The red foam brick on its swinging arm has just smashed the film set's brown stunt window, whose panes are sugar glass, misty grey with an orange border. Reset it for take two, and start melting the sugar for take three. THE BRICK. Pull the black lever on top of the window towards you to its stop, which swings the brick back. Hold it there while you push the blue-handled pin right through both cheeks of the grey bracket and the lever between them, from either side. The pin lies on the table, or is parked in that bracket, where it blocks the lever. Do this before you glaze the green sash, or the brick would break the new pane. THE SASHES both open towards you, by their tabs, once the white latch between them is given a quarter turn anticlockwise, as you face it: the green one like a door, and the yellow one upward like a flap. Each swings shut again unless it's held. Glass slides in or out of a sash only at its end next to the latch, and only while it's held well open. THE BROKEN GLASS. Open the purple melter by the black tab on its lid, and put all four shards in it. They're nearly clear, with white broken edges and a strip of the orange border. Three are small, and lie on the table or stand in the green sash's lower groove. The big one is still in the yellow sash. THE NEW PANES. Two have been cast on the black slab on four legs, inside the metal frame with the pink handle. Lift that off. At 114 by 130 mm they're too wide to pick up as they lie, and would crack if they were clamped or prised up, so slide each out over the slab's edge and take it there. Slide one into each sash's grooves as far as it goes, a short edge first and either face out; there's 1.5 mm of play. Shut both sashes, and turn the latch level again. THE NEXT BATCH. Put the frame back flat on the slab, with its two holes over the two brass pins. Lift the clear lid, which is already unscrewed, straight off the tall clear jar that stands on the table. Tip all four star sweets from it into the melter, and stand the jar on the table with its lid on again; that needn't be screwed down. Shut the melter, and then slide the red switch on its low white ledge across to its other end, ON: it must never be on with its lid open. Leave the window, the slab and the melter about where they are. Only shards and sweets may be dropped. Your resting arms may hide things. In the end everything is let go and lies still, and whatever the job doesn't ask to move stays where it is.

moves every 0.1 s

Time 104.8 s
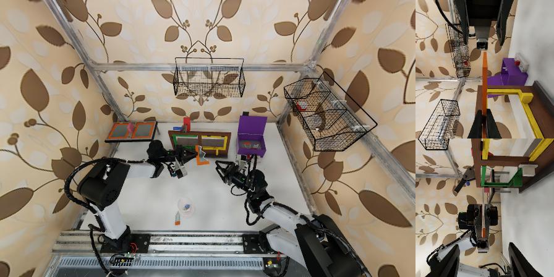C551 R509653336421503561505600501056 L489654350600499507501600499004

R488499492497490507500
R491500492498491505500
R493502492499493504500
R494501493499493503500
R495503493499494502500
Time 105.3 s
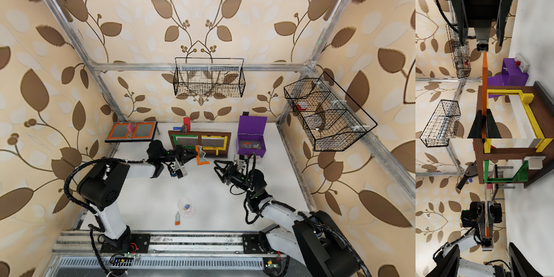C551 R508652336419501558501600500056 L490654350600499507501600499004

R495504494499494502500
R496505494499494501500
R496505494499494501500
R496505494499494501500
R496505494499494501500
R496505494499495501500
R497505495499495501500
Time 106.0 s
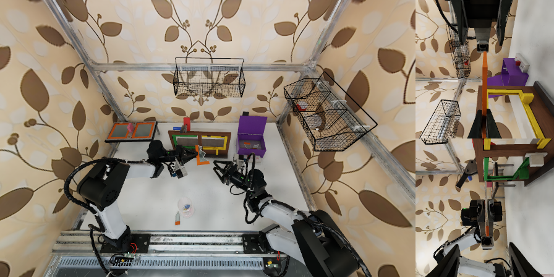C551 R507652335418501557501600500056 L490654350600499507501600499004

R498504495499496501500
R498504495499496501500
R498504496499497501500
R498504496499497501500
R498504496499497501500
R498504496499497501500
R498504496500497501500
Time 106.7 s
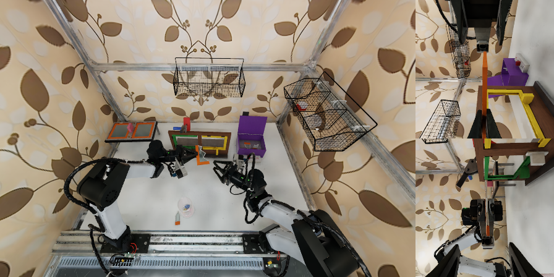C551 R507652335417501556501600500056 L490654350600499507501600499004

R498504496500497501500
R499504496
R500504496
R500505496
R500506497
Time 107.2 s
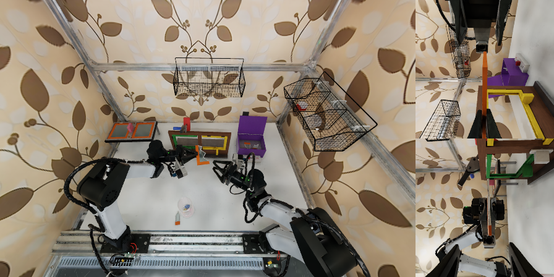C551 R506651335417499555500600501056 L490654350600499507501600499004

R500507497
R500507497
R501507497
R501506497
R492506500
R484506504499498499500
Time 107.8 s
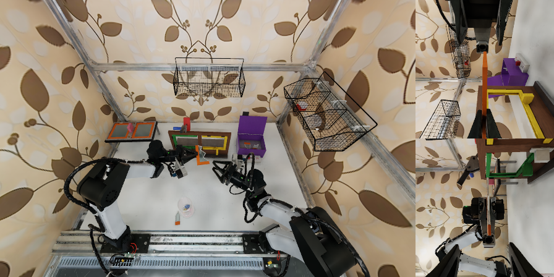C551 R505652334416500554500600500056 L490654350600499507501600499004

R479505508
R480500512501499500500
R488497510
R490498510
R491498509
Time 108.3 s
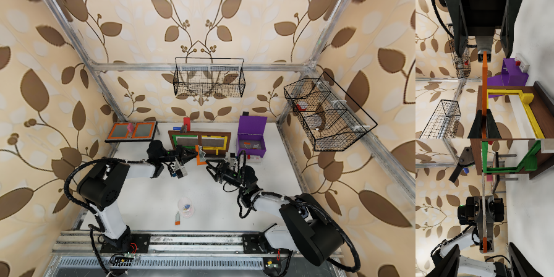C551 R498653337414501551500600499056 L490654350600499507501600499004

R490499510
R494499508
R495500507
R495501506
R493501507
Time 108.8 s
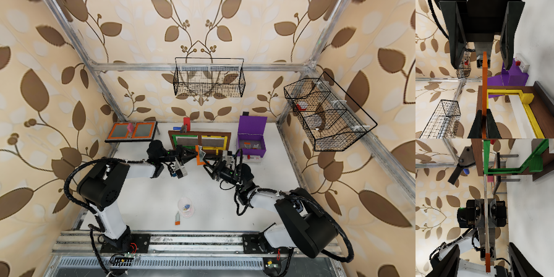C551 R495653339414500552500600500056 L490654350600499507501600499004

R493501507
R493501507
R496501506
R498502504
R500501503
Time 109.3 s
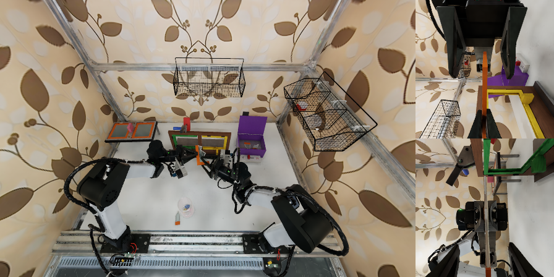C551 R493653341414500552500600500056 L490654350600499507501600499004

R500501502
R500501502
R500501502
R500501502
R500501502
R500501502
R500501502
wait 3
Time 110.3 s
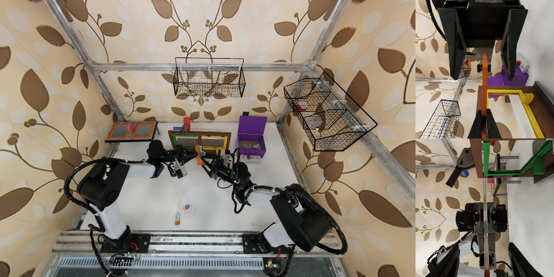C551 R493653341415500552500600500056 L490654350600499507501600499004

hold
hold
hold
R500501500500500500495
R500501500500500500495
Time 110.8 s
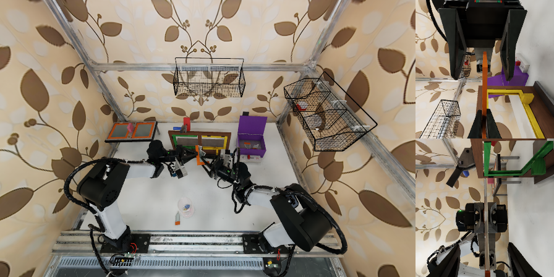C551 R493653341415500552500600500053 L490654350600499507501600499004

R500501500500500500490
R500501499500500500490
R500500499500500500490
R500501499500499500490
R500501499499499500490
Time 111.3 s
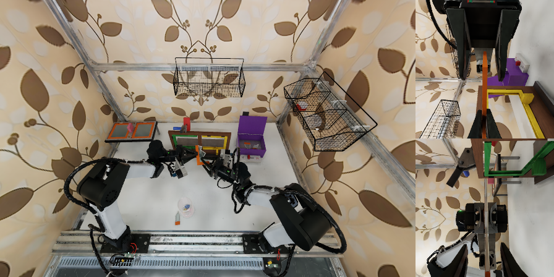C551 R493653342415500553500600501035 L490654350600499507501600499004

R500501499499499500490
R501501499499499500490
R500501499499499500490
R500501499499499500490
R501501499499500500490
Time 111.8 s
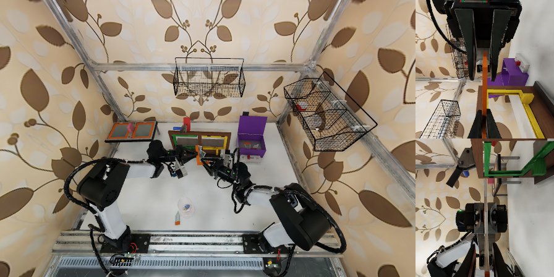C551 R493653342415500553500600501016 L490654350600499507501600499004

R501501499499499500491
R501501499499499500493
R500501499499499500495
R500500499500499500495
hold
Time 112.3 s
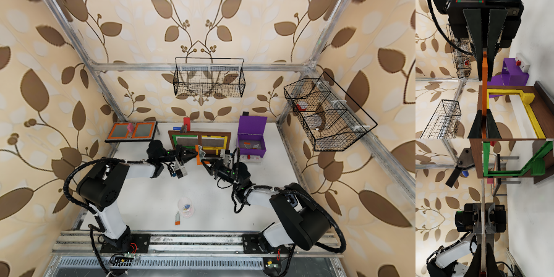C551 R493653342415500553500600501004 L490654350600499507501600500004

hold
hold
R501500499500499501505
hold
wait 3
R500500498
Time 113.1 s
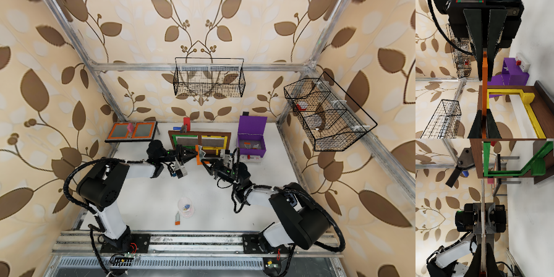C551 R492653342415500552500600501004 L489654350600499507501600500004

R500500498
R500499498
R500500498
R500500498
R500500498
R500500498
R500500498
R500500498
R500500498
R500500498
R500500498
R500500498
R499500498
R499500498
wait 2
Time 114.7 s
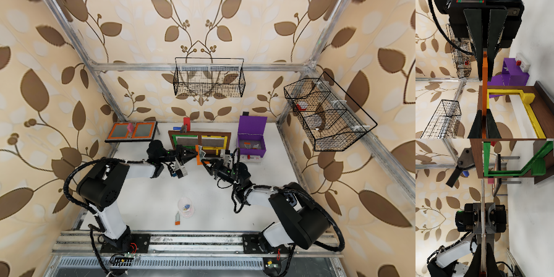C551 R493653342415499552500600501004 L490654350600499507501600500004

L500501501500500500540
L500501500500500500540
L500500500500500500529
R502503502 L500500500500500500507
R502503502499502498500
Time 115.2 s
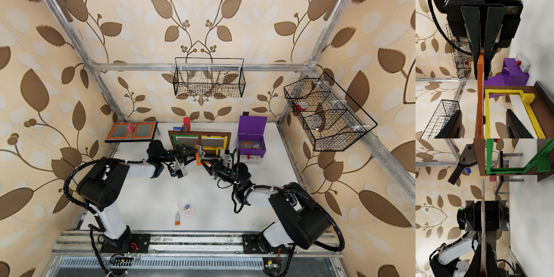C551 R492652341414498551498600501004 L490654350600499507501600500049

R502503502
R501503502 L485500499
R502503502 L470500498
R502503502 L465500496
R517505501496508498500 L459495499499498499500
R532506499493515497500 L462488498499497497500
